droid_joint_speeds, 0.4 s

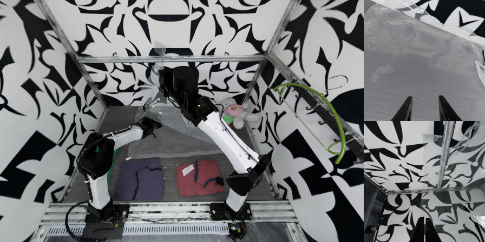R joints 41 103 121 -17 10 94, 432 18 509, 86 51 1, -3 7 -100, 1. L joints -26 116 79 -6 -17 -38, 507 111 90, 75 -4 -66, 20 -94 28, 34. Camera -54 -57 801, 63 -1 -78, -1 -100 0

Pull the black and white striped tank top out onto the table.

[0.00, 0.00, 0.00, 0.00, 0.00, 0.00, 1.00, -0.36, 0.71, 0.95, -0.18, -0.32, -0.16, 0.62]
